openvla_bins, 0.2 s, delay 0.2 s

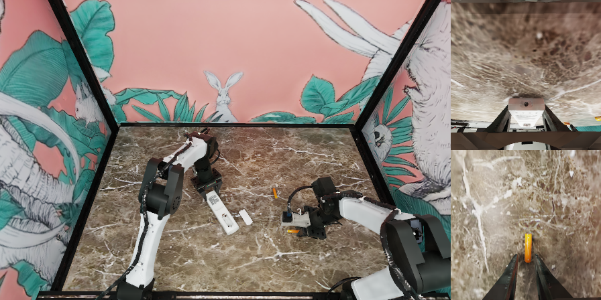R 258 282 882, -37 58 73, 4 -77 63, 26. L -55 174 971, 18 84 51, 85 -39 34, 48. Camera 881, 0 -63 -78

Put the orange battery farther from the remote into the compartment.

128 128 128 128 128 128 71 128 128 128 128 128 128 84
